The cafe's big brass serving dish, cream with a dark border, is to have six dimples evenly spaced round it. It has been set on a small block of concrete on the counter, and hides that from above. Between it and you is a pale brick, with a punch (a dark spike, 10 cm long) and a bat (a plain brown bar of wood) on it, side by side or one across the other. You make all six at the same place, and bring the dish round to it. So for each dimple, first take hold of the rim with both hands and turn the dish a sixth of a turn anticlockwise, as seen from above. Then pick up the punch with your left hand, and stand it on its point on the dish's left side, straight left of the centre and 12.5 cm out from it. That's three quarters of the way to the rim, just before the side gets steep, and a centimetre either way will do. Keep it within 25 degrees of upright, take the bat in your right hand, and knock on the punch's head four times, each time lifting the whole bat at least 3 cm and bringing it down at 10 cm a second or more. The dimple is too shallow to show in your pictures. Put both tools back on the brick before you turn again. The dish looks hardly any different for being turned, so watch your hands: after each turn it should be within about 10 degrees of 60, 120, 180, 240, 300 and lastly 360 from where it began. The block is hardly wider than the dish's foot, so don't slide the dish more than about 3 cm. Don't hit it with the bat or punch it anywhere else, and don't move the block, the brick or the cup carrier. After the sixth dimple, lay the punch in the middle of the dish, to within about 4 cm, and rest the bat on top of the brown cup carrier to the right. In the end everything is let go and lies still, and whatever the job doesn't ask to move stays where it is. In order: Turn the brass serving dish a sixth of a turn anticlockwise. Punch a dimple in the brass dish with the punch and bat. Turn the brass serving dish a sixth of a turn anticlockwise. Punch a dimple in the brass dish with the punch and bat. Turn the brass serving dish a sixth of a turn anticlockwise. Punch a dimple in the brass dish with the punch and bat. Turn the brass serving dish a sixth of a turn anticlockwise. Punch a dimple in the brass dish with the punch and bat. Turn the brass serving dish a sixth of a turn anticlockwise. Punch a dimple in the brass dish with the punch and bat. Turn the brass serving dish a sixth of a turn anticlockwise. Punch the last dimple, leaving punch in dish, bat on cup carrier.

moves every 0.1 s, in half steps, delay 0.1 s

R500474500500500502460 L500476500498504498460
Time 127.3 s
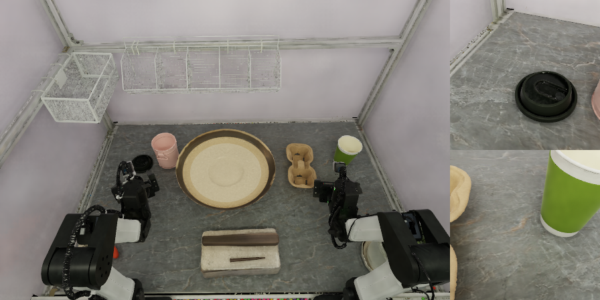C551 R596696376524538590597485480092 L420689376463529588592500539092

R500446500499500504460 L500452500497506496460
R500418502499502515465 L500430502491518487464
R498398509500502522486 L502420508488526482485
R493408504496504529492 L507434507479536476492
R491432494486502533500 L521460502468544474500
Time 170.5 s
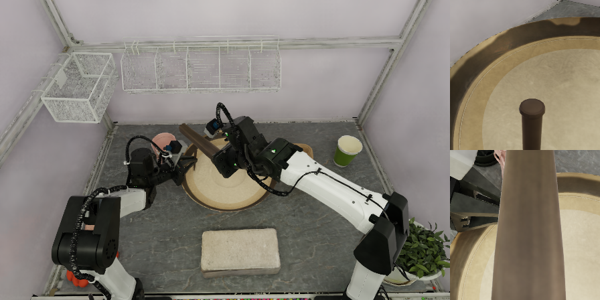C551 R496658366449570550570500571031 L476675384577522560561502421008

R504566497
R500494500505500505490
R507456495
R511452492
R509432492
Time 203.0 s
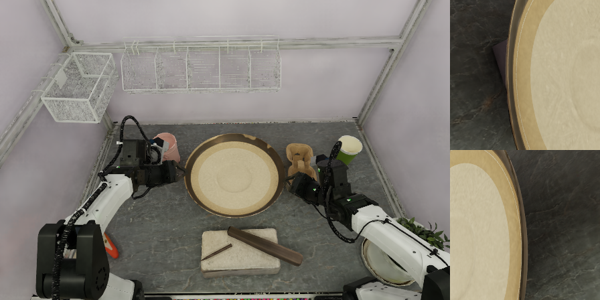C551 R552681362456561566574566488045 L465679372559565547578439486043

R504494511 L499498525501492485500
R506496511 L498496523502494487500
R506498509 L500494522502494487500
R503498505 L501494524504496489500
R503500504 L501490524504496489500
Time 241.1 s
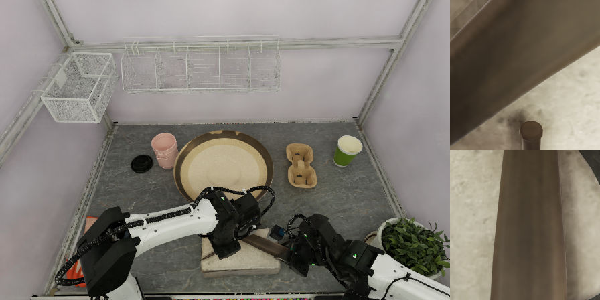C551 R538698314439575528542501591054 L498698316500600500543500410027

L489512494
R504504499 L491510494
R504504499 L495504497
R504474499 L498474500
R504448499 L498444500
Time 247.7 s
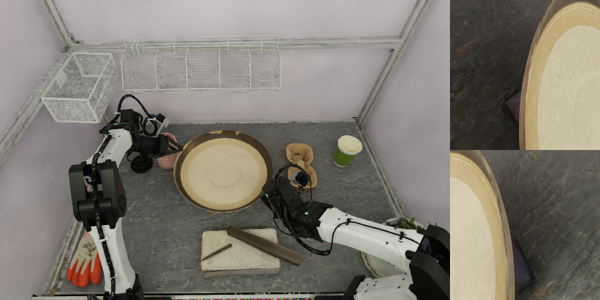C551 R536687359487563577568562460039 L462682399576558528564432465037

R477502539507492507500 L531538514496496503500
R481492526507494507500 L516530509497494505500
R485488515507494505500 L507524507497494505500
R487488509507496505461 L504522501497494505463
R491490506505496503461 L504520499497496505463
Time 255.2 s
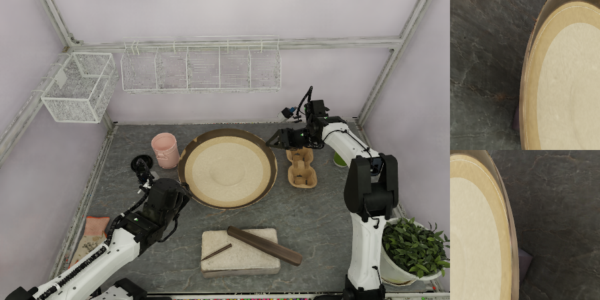C551 R545681403424560526565563543056 L466678354515560578569437535049

R545476422520484496500 L532484457492552530500
R541482420522484498500 L538488456492554532478
R537482419524486497500 L538488454492556532478
R532486414524486497500 L540490455492556530487
R522486418528486496500 L538488456494556530500
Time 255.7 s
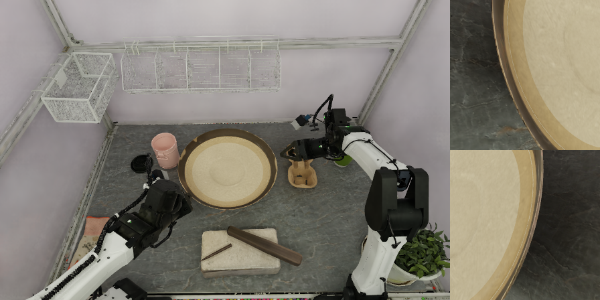C551 R554678387424559527563555554056 L471676346527567569586452514027

R508490419530486496500 L538490456494556530500
R500496418528486496500 L540492453494556530500
R492500418528486496500 L538494456494554530500
R484502422528488498500 L538498456494554530500
R478506423528488498500 L536504456492554530500
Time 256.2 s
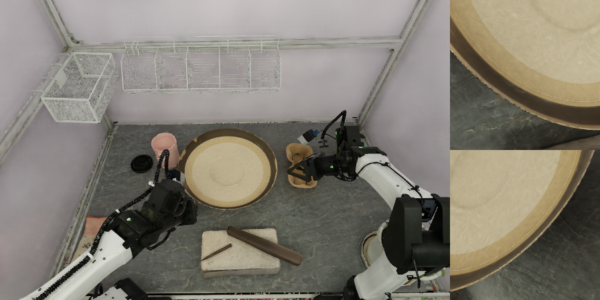C551 R555676370424557531560543567056 L478675339535574557593467485027

R473508424528488498500 L536504456492554530500
R467510427528488496500 L534504456492554530500
R467512427528488496500 L534504456494554530500
R471514428527490495500 L534506454494554530500
R476516431527492493500 L534508454492554530500
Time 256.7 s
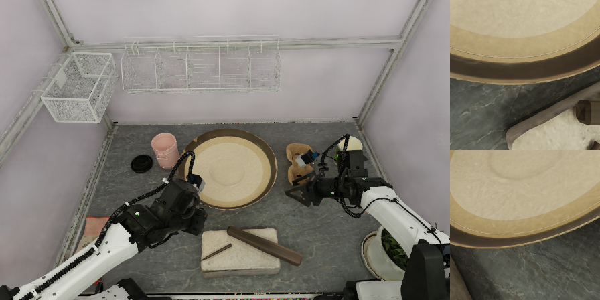C551 R549677352422552534554530578056 L485676331538582543588482456027

R476518433525494491500 L532510455492552532500
R476520433525496491500 L530510455492552532500
R478522433523496491500 L528512456492552530500
R481524435523498491500 L526512456492552530500
R481524436521500492500 L526512456492552530500
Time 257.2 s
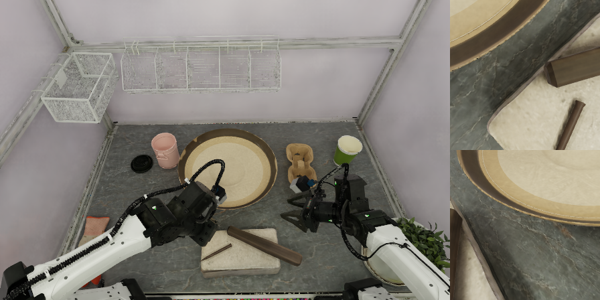C551 R544678336420549536547513587056 L491678324534590529572495431027

R481526436519502492500 L527512454492552530500
R484524442517504493500 L524510456492548530500
R489524455513506495500 L519510462493542526500
R494526469509510494500 L512508469495536524500
R500526490501512494500 L504506477495524517500
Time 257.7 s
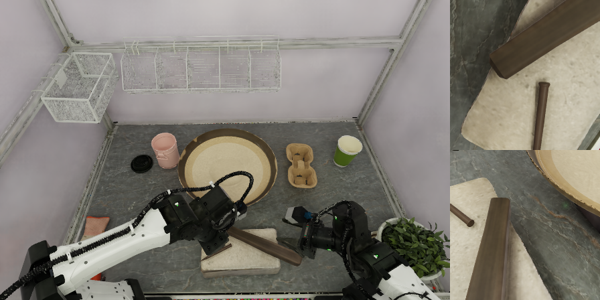C551 R539678321418544538540496592056 L497680317527595518550502413027

R503526493499512494500 L499504486495514513500
R503526495499514494500 L496502491496508509500
R501526485499510496500 L497500495495504507500
R502528489497510496500 L497500495495504507500
R505528495497512495500 L499500494495502507500
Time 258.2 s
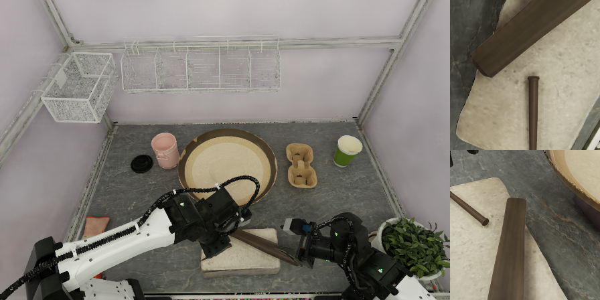C551 R537679317418542539539491591056 L497681316525596516544503410027

R503528495497512495500 L499500496497502505500
R503524493497510495500 L499502494
R504524497497510496500 L497500496
R507524503495512497500
R507524507495512497500
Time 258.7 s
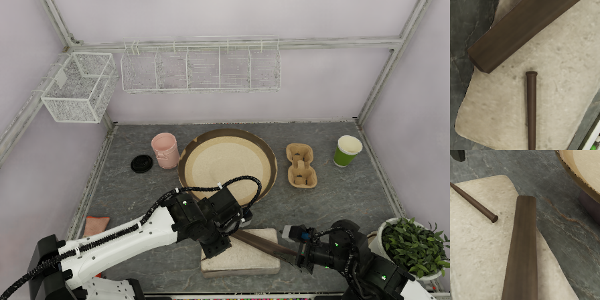C551 R536679314419542540539488591056 L497681315523596514544503410027

R506522509493510497500
R506520509493510497500
R504520507493510497500
R504520507493510497500
R503516505494508499500
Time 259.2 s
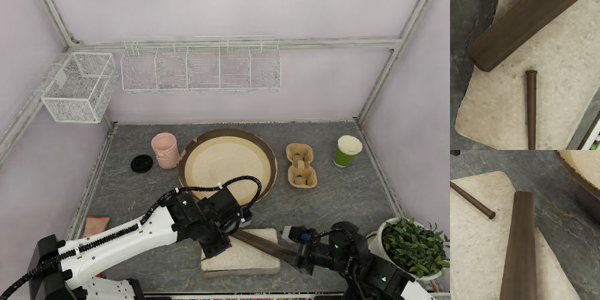C551 R537681314420544542541489590056 L497681315523596514544503410027

R503510505496504501500
R501502504
hold
R498496502
R498494500
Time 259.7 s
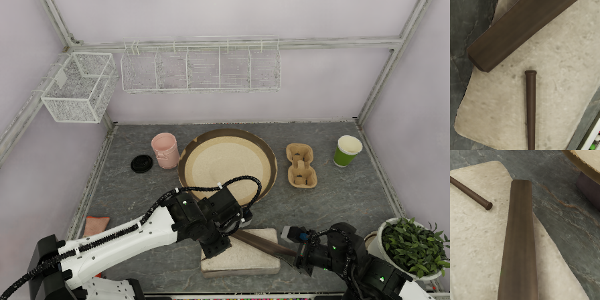C551 R537683315422546542543490590056 L497681315523596514544503410027

R496494501
R496494499
R496494499
R498496498
hold
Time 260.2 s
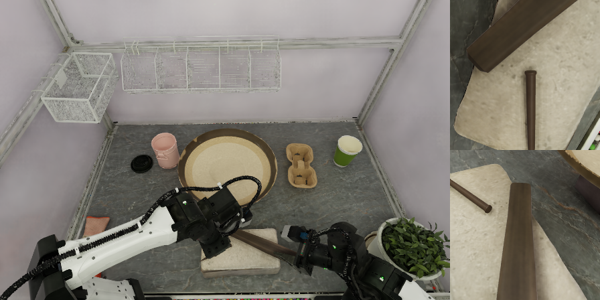C551 R537682315421545542543491590056 L497681315523596514544503410027

hold
hold
R500522500494502491500 L502526502494498509500
R502544500486502482500 L503552505489498518500
R504564501479504476500 L503574504485498525500
R506570499476504474500 L498582502483496528500
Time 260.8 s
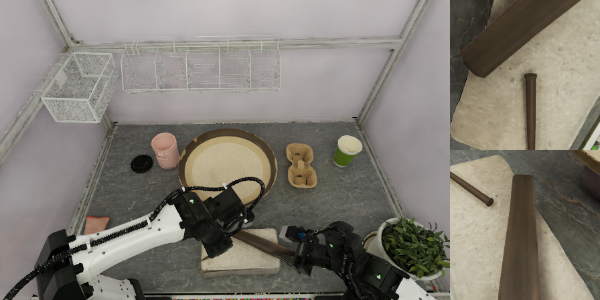C551 R537687315424552539542494591056 L498687316515598509543502410027

R507564496479504476500 L494574499485496525500
R507556496479504478500 L491570496484496524500
R507546496484504483500 L489556496487496519500
R507536496487504486500 L489544494489496516500
R506518499494504491500 L489526494494496511500
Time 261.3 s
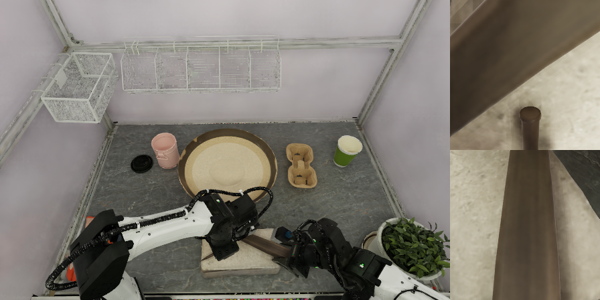C551 R538698314432566531542500591056 L498700315501600501543500410027

R504510501497504495500 L487514495495496507500
R504506501 L487512495497496507500
R504502501 L487512495497496507500
R504502499 L487512495497496507500
R504502499 L487512495497496507500
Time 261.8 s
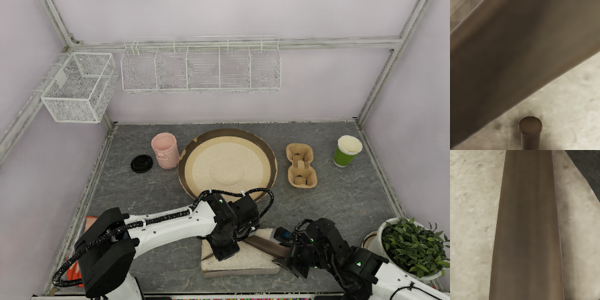C551 R538699314433567531542500591056 L498700315501600500543500410027

R504502499500502498460 L487512495497496507472
R504502499500502498460 L487510495497496507472
R502502500500502498462 L488510492495498505490
R502502498498500500470 L488510492495498505492
R502502500498500500470 L488510492495498505492
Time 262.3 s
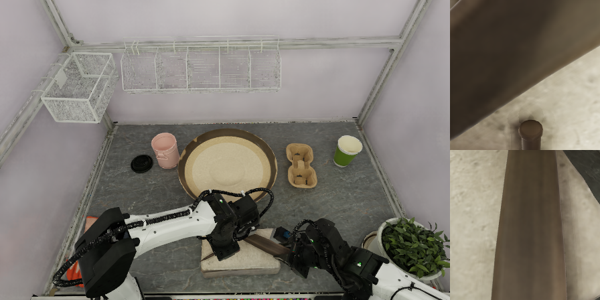C551 R538699314434568532543500590031 L498700316500600501544501410009

R502502498498500500470 L489510494495498505492
L491480494495498505492
L491450494495498505492
L491444494
L496422499506498491492
L494412499513498481492
L489398508518496470492
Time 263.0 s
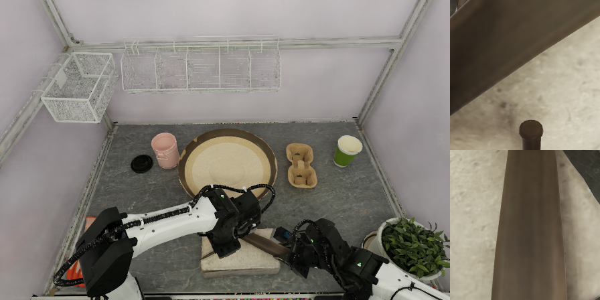C551 R538699314434568532543500590031 L498695315499600500545500411009

R499502496 L492386520523496463492
R499476496 L489396539525496462492
R500448498 L488406551525496462492
R500422498 L486418564527498462492
R496400503 L490422573530502457492
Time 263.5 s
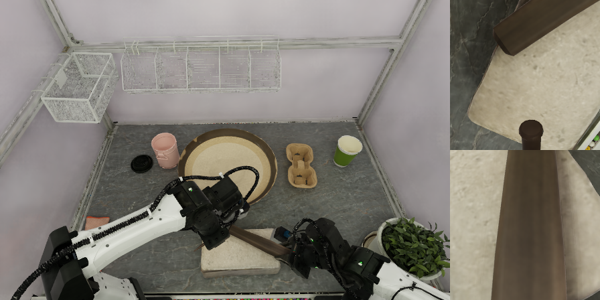C551 R539697313436571529544502590031 L493679322518598512552501415009

R491386506507500505490 L491426577532504457492
R491384508507504507490 L491434577532506457492
R492388510507508505490 L495436578534506456492
R491392514507512503490 L498432580536508456492
R483396528507516503490 L500426580538508456492
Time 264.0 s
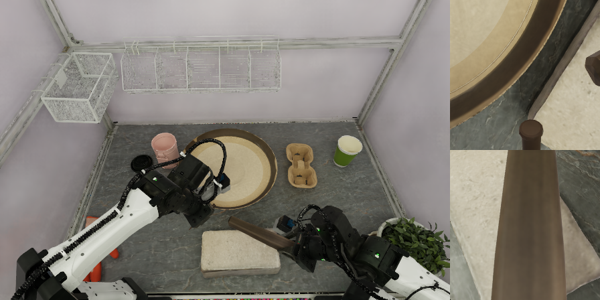C551 R539679313436570531545502589031 L487672336537590525557500418009

R477400539507518503490 L500420582540510453492
R468412555509520504490 L500418582542510453492
R462418565511520506490 L500416582544510454492
R453424573511518506490 L502414581546510454492
R448424578514518507490 L502412583548508454492
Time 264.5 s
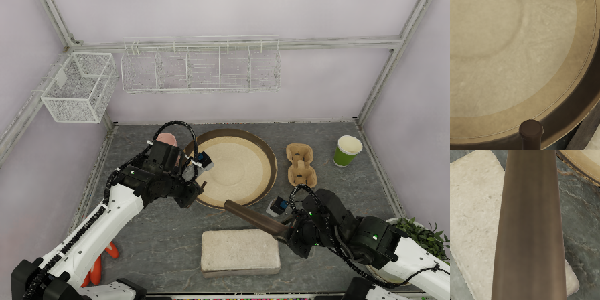C551 R534669320442574534553503585031 L482666351554575538561497421009

R443420583516518511490 L499418586548508454492
R444420585519518513490 L497424588548508456492
R440418589519520515490 L496434593547508458492
R437414592522520516490 L496436593549508458492
R435410595522520516490 L494440593549506458492
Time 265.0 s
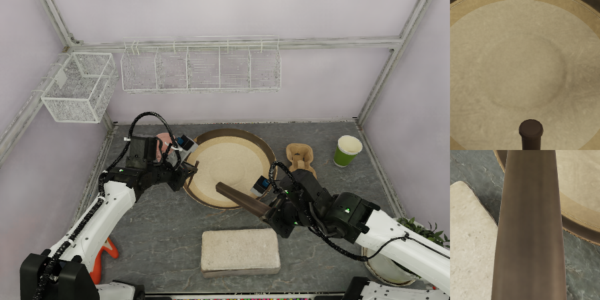C551 R525665331447577537560503580031 L477663367567555550563494423009

R437410594522520516490 L492440591551504457492
R437412594521520514490 L489446588553504459492
R439414592521520514490 L488450584553504459492
R440420587519518513490 L496466560549506470492
R446426578517514513490 L501470536543506481492
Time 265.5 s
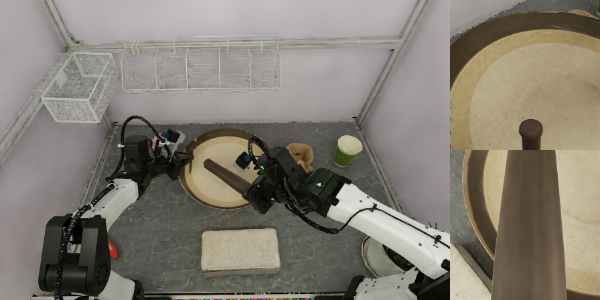C551 R514657345450575543567502574031 L473669383574533558565488425009

R458432564516510511490 L507466517539508490492
R476444544516508509490 L506464511538506494492
R487452529514506507490 L504468509532506498492
R495456524514506507490 L503476505528506498492
R493456524514506507490 L501480506524504499492
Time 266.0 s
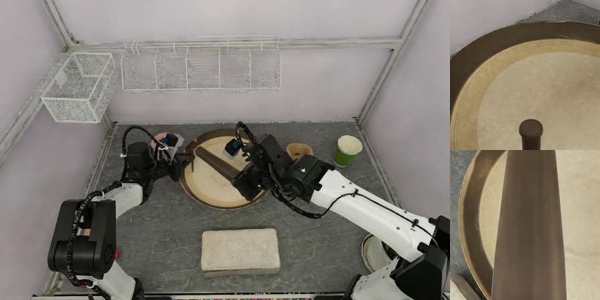C551 R509655349450574545568502573031 L474672385576526559563491423009

R491454524516506509490 L501486504520502500492
R491454524516506509490 L498490502516502501492
R492458522514504509490 L498494502515500501492
R493468518512504508490 L498500502513500502492
R492480512507502507490 L496506503511500502492
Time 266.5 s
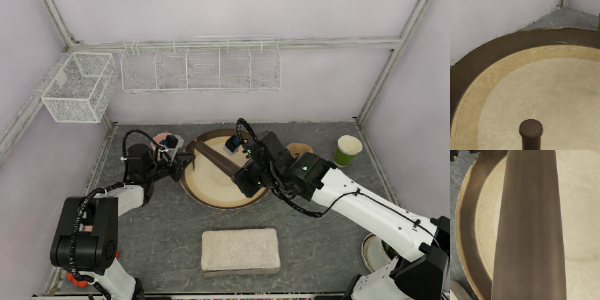C551 R509651351450572548570500572031 L474672385578521560562495422009

R493488507505500505490 L496506503509500502492
R497492505 L494506501505498503492
R496496501 L494506499
L494506499
L494506501
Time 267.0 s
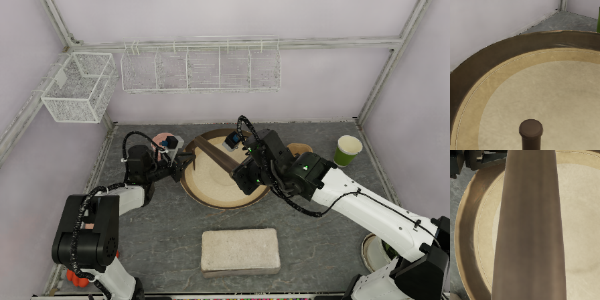C551 R508649353448569551570500571031 L475672385578519559561496421009

L494506501
L494506501
L494506501
L494506501
L496506501
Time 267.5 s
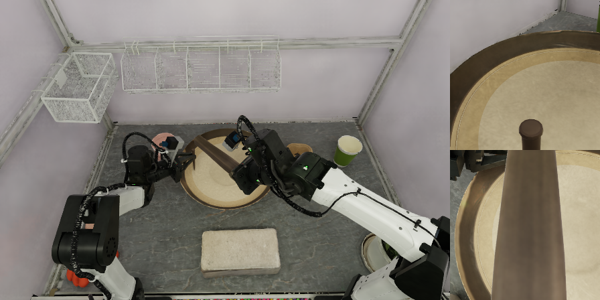C551 R508649353448569551570500571031 L475672385578519559561498421009

L496506501
R486502513 L494500499
R469502527 L494494499
R453502540 L491494498
R446502546 L489496498
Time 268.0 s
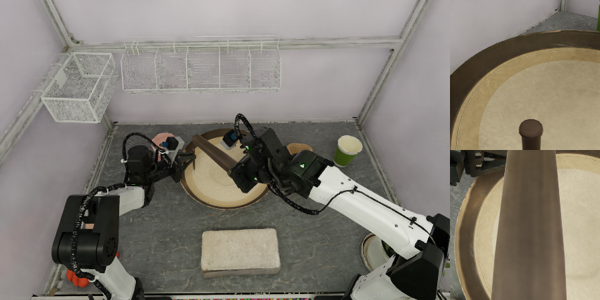C551 R504649356448569551570500571031 L475672385578519559560499420009

R447504543 L489500498
R449500541 L491502498
R451500540 L491502498
R453504540 L491502498
R472520524 L492502500
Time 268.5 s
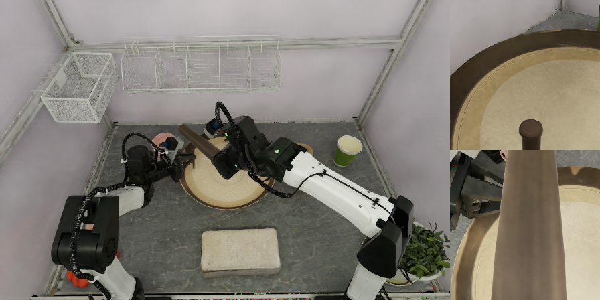C551 R493648366447566552570500571031 L474672385578519559561499420009

R491536508495500493490 L494502499
R504564497495500493490 L494502499
R505590497495500493490 L494502499
R505606495497500495490 L494502499
R504568497 L494502499
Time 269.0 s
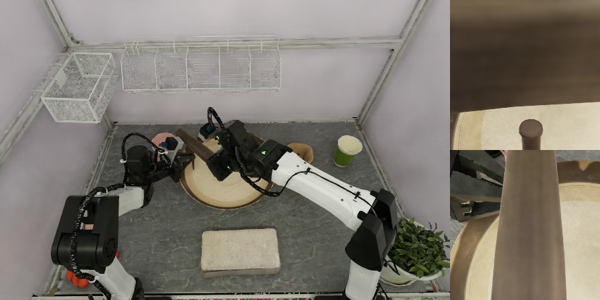C551 R492663366451572549570500571031 L474672385578519560561499421009

R498486502507500507490 L496502499
R505442497
R507412495
R507392495
R509444492
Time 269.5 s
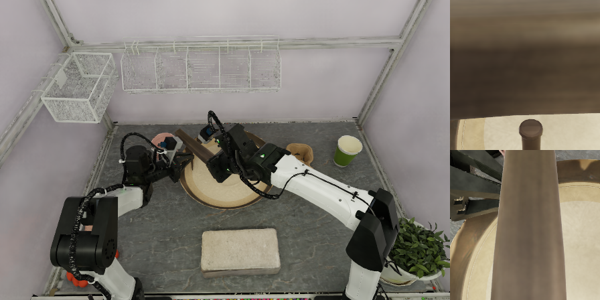C551 R490651368446565553570500571031 L473672385577519560562499421009

R512518489492500489490
R516596487486500482490
R516622487487500484490
R512622489492500489490
R505572495
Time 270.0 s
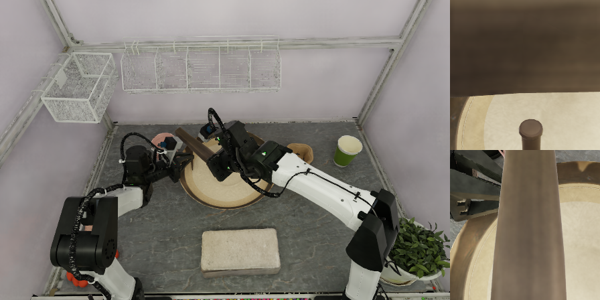C551 R492664366451572549570499571031 L473672385577519560562499421009

R496484503505500507490
R504442497 L502496500
R507438496 L504496499
R505420495 L502496500
R510428490 L502496500
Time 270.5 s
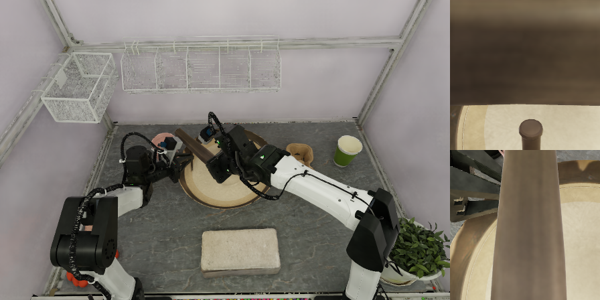C551 R490656368446566553570500571031 L473673385577520561563498422009

R514454487494500491490 L504496499
R512504489492500491490 L502496500
R512562489489500486490 L502496500
R512608489487500484490 L502496500
R509616492489500488490 L502496500
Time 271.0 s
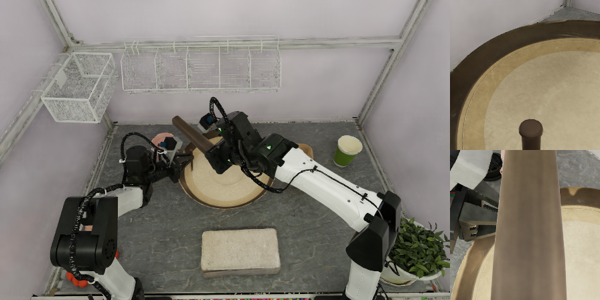C551 R491650367446566553570500571031 L473673385577520561563498422009

R504604497 L504496499
R500560500 L502496500
R495488505507500507490 L502496500
R502446498 L504494499
R505438495 L504494499
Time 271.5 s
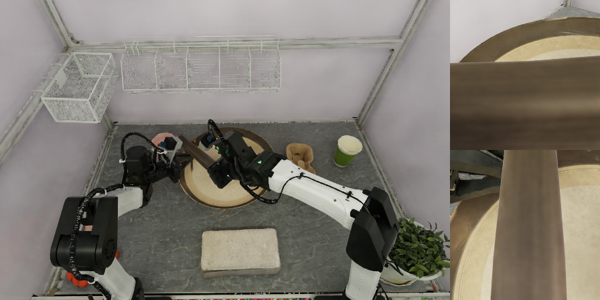C551 R491665367449570551570500571031 L473673385577521561563497422009

R505418497 L504496499
R509420492 L504496499
R514448489495500493490 L504496499
R512504487492500491490 L504496499
R514568487489500486490 L504496499
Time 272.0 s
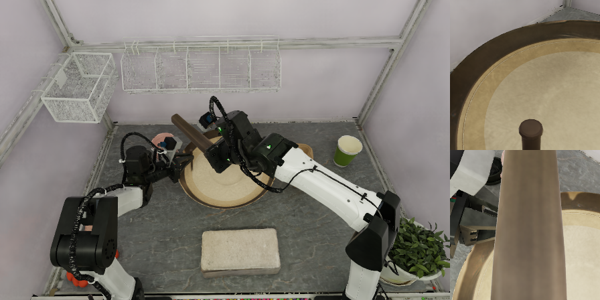C551 R490644368444562555570500571031 L473673385577520561562497422009

R514612487487500484490 L504498499
R510616490490500490490 L504498499
R503592495 L504496499
R498550500505500505490 L502498500
R498494502505500507490 L504496499
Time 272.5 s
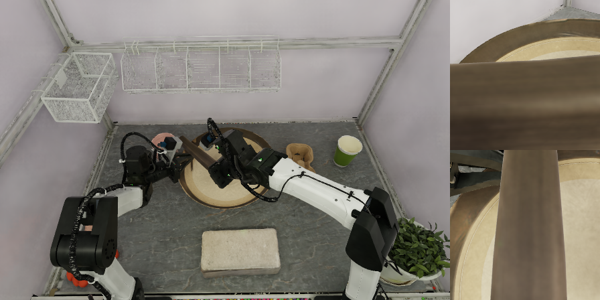C551 R492666366450571550570500571031 L473673385577521561563497422009

R505472497 L504496499
R509458494 L504496499
R507460493 L504496499
R507464493
R510476490
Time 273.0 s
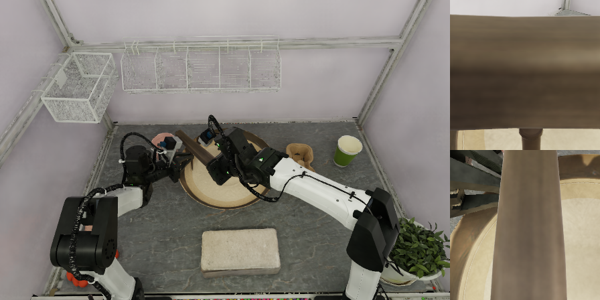C551 R490661368447567552570500571031 L473672385577519561562498422009

R512478489497500495490
R511478492
R511482492
R511484492495500495490
R509484492495500495490
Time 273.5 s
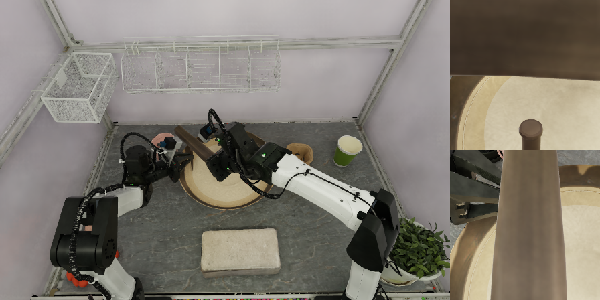C551 R491656367447567552570500571031 L473672385577519561562498422009

R509490492495500495490
R509500492495500495490
R509512492495500493490
R509514492495500493490
R507512495495500493490
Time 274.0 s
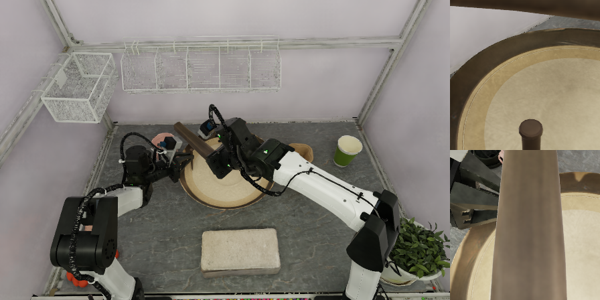C551 R491653367447567552570500571031 L473672385577519561562498422009

R507512495495500495490
R505510495
R502508498
R502506500
hold
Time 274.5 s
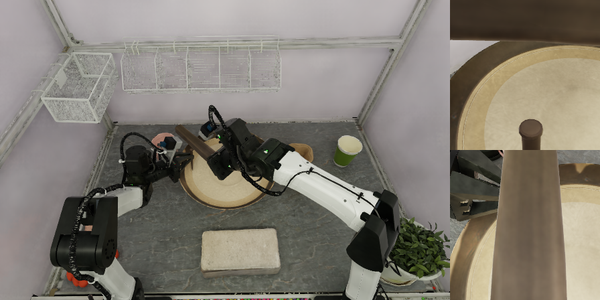C551 R492654366449569551570500571031 L473672385577519561562498422009

hold
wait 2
R516504480
R537506462
R556508444
R566488434
